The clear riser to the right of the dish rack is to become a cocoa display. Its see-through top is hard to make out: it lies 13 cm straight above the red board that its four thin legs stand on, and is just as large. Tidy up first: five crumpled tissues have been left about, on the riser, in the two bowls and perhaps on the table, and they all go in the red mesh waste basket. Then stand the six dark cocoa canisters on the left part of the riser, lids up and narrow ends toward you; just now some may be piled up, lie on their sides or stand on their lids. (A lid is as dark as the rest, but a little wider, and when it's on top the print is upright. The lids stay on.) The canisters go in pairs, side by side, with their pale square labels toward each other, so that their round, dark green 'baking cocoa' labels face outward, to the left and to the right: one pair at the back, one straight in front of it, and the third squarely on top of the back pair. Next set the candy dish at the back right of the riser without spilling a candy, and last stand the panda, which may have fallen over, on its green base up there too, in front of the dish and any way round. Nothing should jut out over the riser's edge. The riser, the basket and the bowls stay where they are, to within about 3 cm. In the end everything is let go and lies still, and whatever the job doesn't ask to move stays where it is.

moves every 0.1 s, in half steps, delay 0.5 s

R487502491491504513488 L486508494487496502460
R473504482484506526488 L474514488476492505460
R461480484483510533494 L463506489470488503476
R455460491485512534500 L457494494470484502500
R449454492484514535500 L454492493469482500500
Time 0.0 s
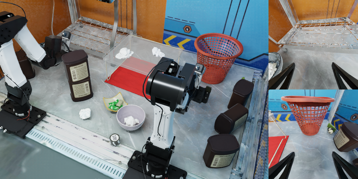C543 R570681447557537574581494441096 L420687518523541588594512470095

R446460484482516536500 L454496489467482501500
R461482479482514527500 L467504487471486501500
R457482481483514524500 L469504486473486500500
R451478486482514522500 L467502487472486498500
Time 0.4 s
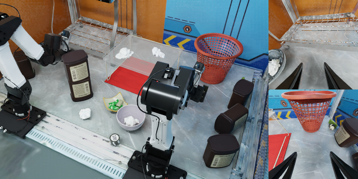C543 R565678446553546571580499441085 L417686517519548586595512472053

R447464497486512518500 L465492493477486498500
R442452504490512516500 L467482496480484496500
R441460502489512514500 L468482494480484496500
R439466503488512512500 L467484492479484494500
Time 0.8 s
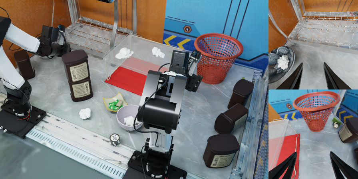C543 R557670447547557567578508438085 L412684517512558580597509478053

R438474506487512509500 L465482493479482494500
R436478507485512505500 L465482493479482494500
R439478508485512505500 L468482494480484496500
R439476508487512502500 L465484493480482496500
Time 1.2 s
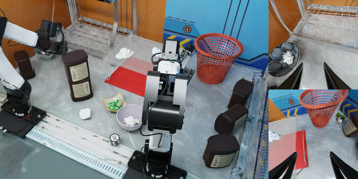C543 R547664449542564565577512438085 L407682517508565576598507484053

R439476508488514499500 L465488493478482495500
R439480508487512497500 L467492492478482495500
R440480509488512495500 L467496492476482496500
R442480509489514492500 L466500490476482496500
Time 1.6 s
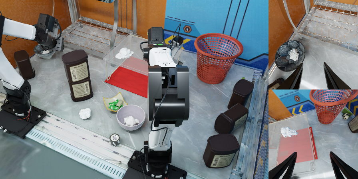C543 R534659453538569561577513438085 L403679518503571570599505491053

R444480508491514491500 L466500490476482496500
R442480509492514488500 L466498490478480495500
R444480508494516487500 L467498492478480495500
R446480509495514485500 L469498491478482495500
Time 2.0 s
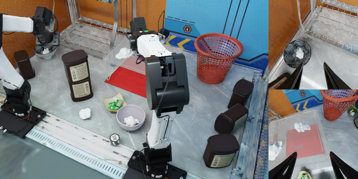C543 R519655458536574557577512437085 L398675519499576565600502499053

R447482510497514484500 L468500494478482495500
R448482512496516482500 L467502496478480495500
R452482510497514481500 L470506497479482494500
R452486515499514480500 L470512502479482494500
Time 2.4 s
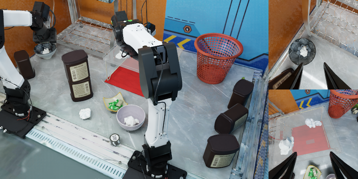C543 R508653462537575554576509436085 L394674520496581559600501506053

R456492515501514479500 L470516503481482494500
R463492516501514479500 L474516506484484495500
R477500516502512481500 L479518503487488497500
R488504512502510481500 L486518503490490498500
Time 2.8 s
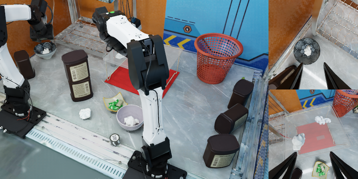C543 R495650467541575553575506434085 L389672521492585552599500514053

R497506513503510483500 L490518503492492497500
R499504512504508485500 L488514503495494498500
R498502510504506485500 L488510503496494497500
R504502505503504487500 L489508505496494497500
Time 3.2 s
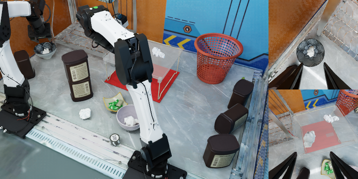C543 R483650472545573552573505431085 L386674523491589545598499521053

R509504505503504487500 L491510504497494499500
R512508505501504488500 L494512505
R514512506500504487500 L493512504
R515516508500504487500 L493512504497496499500
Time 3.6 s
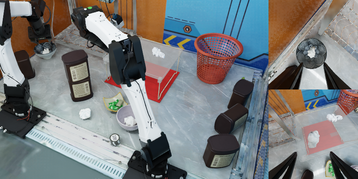C543 R480652476548571552571504429085 L385677524490590542597500523053

R514514506501504488500 L491512500496496500500
R515510504500504487500 L492512497495496498500
R513508500500504487500 L492508497496496500500
R513506500500504487500 L492504497
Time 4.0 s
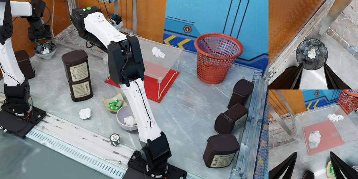C543 R480652477549570552570504429085 L384678525490590542597500524053

R513504500500504487500 L494504496
R516504501500504487500 L494504496
R515504499499504489500 L494504496
R515504499499504489500 L494504496
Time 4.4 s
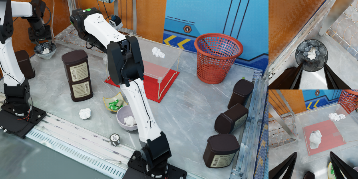C543 R479654477549570552570504429085 L384679525490591541597500524053

R513504500499502489500 L494504496
R513504498499502489500 L492504497
R513504498499502489500 L494502496
R514504497498502487500 L495500498
R514502497498502487500
R514502497498502487500
R514502497499504489500
R514502497499504489500
R514502497499502489500
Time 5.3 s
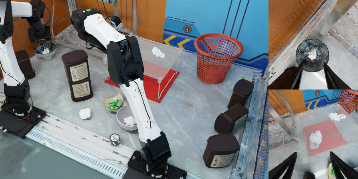C543 R479654478549570552570504429085 L383680525490591540597500525053

R514502497498502487500
R513502496498502487500
R513500496499502489500
R514500497499502489500
R514500497498504487500
R514500497499502489500
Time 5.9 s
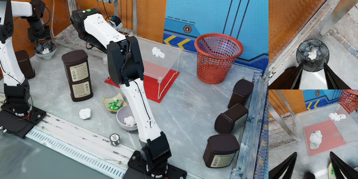C543 R479654478549570552570504429085 L383680525490591540597500525053

R514498497498502487500
R514500497498502487500
R526510512503502487500 L498516505504500498500
R538520528505502487500 L496532511506500499500
R549534536505502487500 L496552515506500499500
R552524537506502490500 L498564514
R542510531507502492500 L498552514
R529500523508500494500 L499540516
R522496518508498494500 L500530513
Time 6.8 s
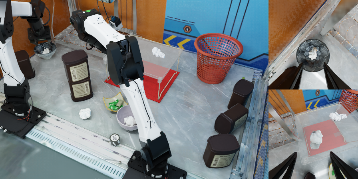C543 R479657478549570552570503429085 L383680525490591540597499526053

R524500513504500494500 L500530509
R525494510504500494500 L502532504500504500500
R522484509505500496500 L503526501
R520490504 L504524498
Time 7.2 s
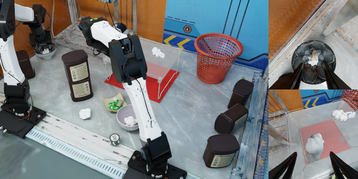C543 R486665483551569551570501428085 L382688527489591540596499527053

R520494499 L502524495497504499500
R521498498500502496500 L501526493
R524504499 L501530493496504500500
R523504497496504495500 L503526492496504500500
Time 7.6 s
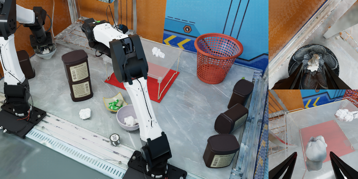C543 R487668486551568552570502429085 L381691529489590542596499527052

R520506495496502495500 L505520491496504500500
R516506492494502496500 L505516491
R514506493494502496500 L505512491
R513504491494502496500 L505512491
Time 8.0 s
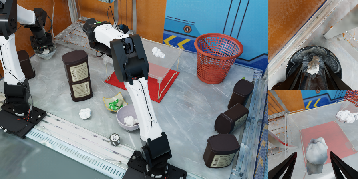C543 R488668487551567554571503429085 L381693530489590541596499528052

R513504491494502496500 L505512491
R513504491494502496500 L505512491
R513506491494502496500 L505512491
R513506491494502496500 L505512491
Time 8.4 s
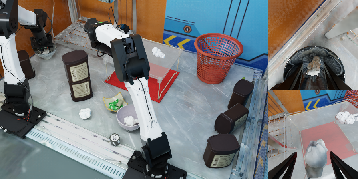C543 R489668487552567554570503429085 L381695530489591540596499528052

R513504491494502496500 L505508496
R513506491494502496500 L504504498
R513504491494502496500 L504504498
R513504491494502496500 L505504496
R513506491494502496500 L504504498
R513506491494502496500 L504504498
R513504491494502496500 L503504496
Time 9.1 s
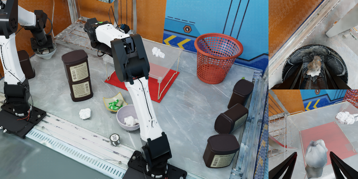C543 R489668487552567554570503429085 L381696529489591540596500527052

R512504492494502496500 L505504496
R513506491494502496500 L503504496
R512504492494502496500 L503504496
R512504492494502496500 L503504496
R512504492494502496500 L505504496
R512504492 L505504496
R513504494 L503504496
R511504495 L503504496
R506504495 L503504496
R506504495 L503504496
R506504495 L503504496
R506504495496500497460 L503504496499502498460
R506504495496500497460 L503504496499502498460
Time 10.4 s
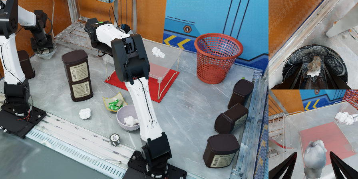C543 R490668487552567553570502428085 L381696529489591540596500527052

R505504496497500499460 L502500499500502500467
R504506494497500499460 L500498500500500500473
R504506494497500499460 L500498500500500500473
R504506494496500500460 L501498502500500500473
R504506494
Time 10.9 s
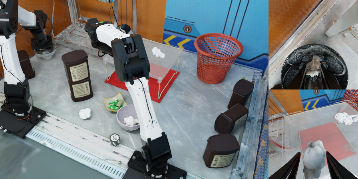C543 R490668487553567553570502428057 L381696529490591540596500526031

R504506494
R504506494
R504506494
R504506494
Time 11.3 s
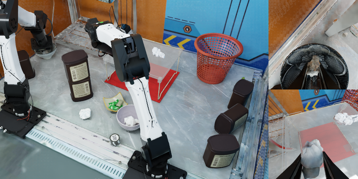C543 R490668487553567553570502428048 L381696529490591540597500526028

R504506494
R503504496
R501482484494500496490 L502478486496500500490
R499460471491500495490 L503456470489500501490
R495420467490494498490 L512414461491504500490
R486386471495490503490 L520376459496508500490
R510388484499490507490 L536370464503514501490
R535408490497490508490 L553386467504520500490
R556434492495488507490 L563416460503524501490
R547448499498492505490 L541448466498518501490
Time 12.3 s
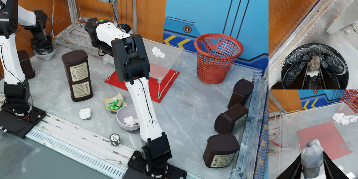C543 R491666485553569550570497428048 L381695527489593536597501526028

R549450505502492504490 L547452468503520501490
R551456504502492504490 L557448472507524501490
R561456506503490505490 L572438469509530500490
R546458507506492504490 L556446477511524499490
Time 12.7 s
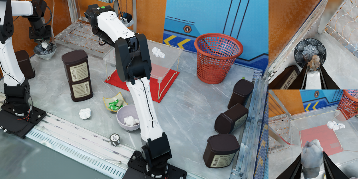C543 R492654483548573549573499431048 L387678523492592538598500519028

R553458512509494505490 L552450479509522500490
R554460514509492505490 L558454474509526500490
R563462514509492505490 L570452470509530500490
R575458517509492505490 L581446465511534499490
